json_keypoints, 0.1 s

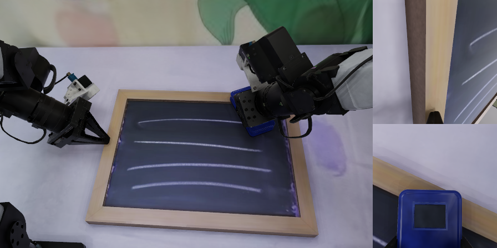R 313 -92 42, 52 19 -83, 38 -93 3, 54. L 235 214 28, -2 -69 -72, -1 -72 70, 0. Camera -72 14 534, 57 5 -82, 4 -100 -3
{"right": {"points": [250.4, -115.1, 141.2, 299.3, -58.0, 40.5, 327.3, -126.7, 42.6]}, "left": {"points": [237.2, 297.0, 114.4, 234.9, 206.4, 35.0, 235.1, 220.8, 21.1]}}

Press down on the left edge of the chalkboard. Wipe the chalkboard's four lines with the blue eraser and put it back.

{"right": {"points": [249.3, -113.5, 155.9, 306.8, -77.2, 55.7, 318.3, -108.5, 56.4]}, "left": {"points": [235.1, 296.3, 107.0, 230.2, 209.2, 24.1, 230.4, 224.1, 10.8]}}
